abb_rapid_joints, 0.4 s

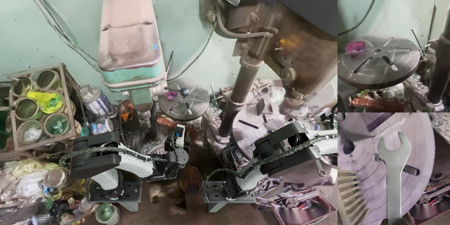R joints -79 92 80 -68 -28 -68, 138 -540 122, 49 -7 -87, -15 -99 -1, 12. L joints -78 88 24 43 -60 -18, 210 -44 84, 95 -27 -18, -28 -96 -1, 50. Camera -184 -11 817, 56 3 -83, 1 -100 -3
T_ROB_R: MoveAbsJ [-79.1,92.2,80.3,-67.7,-27.8,-68.0], vmax, fine, tool0;
T_ROB_R: g_MoveTo 11.8;
T_ROB_L: MoveAbsJ [-77.7,88.0,24.1,42.7,-60.1,-18.1], vmax, fine, tool0;
T_ROB_L: g_MoveTo 50.4;

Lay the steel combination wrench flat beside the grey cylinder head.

T_ROB_R: MoveAbsJ [-72.4,105.4,86.9,-64.5,-31.8,-74.3], vmax, fine, tool0;
T_ROB_R: g_MoveTo 0.0;
T_ROB_L: g_MoveTo 49.9;
